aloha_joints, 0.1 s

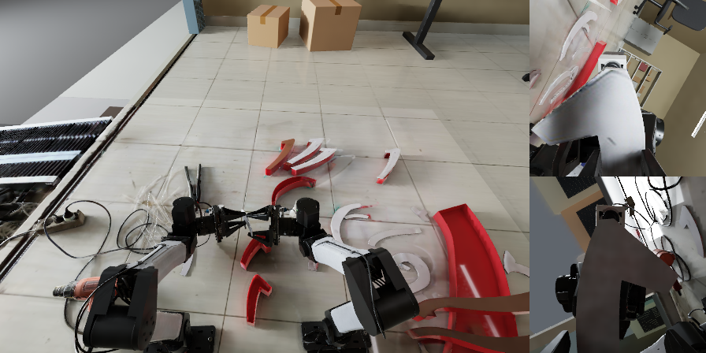R joints 18 82 32 38 -63 105, 274 17 194, 15 98 -10, -45 -2 -89, 69. L joints -5 80 33 28 70 -102, 296 45 196, 25 -96 -12, 50 2 87, 29. Camera -119 -8 854, 67 -3 -74, -4 -100 1
[-0.084, 1.388, 0.574, 0.487, 1.216, -1.779, 0.31, 0.313, 1.438, 0.561, 0.658, -1.101, 1.828, 0.73]

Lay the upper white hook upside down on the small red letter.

[-0.085, 1.387, 0.572, 0.483, 1.215, -1.779, 0.26, 0.314, 1.420, 0.569, 0.693, -1.127, 1.838, 0.74]
